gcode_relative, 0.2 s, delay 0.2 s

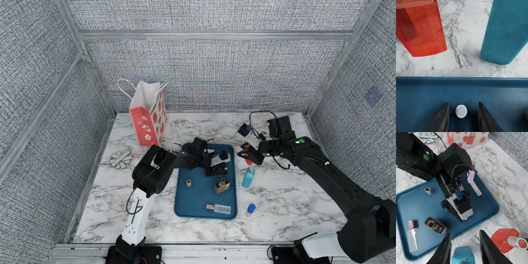R 331 -102 224, 37 64 -68, 87 -50 1, 34. L 364 -57 20, -2 -87 -49, -100 2 0, 36. Camera -119 58 896, 63 1 -78, 1 -100 -1

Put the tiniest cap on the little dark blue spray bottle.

T1 G91 G1 X0.0 Y0.0 Z0.0 A0.0 B0.0 C0.0 S34.4
T2 G91 G1 X0.0 Y0.0 Z0.0 A0.0 B0.1 C0.2 S0.0
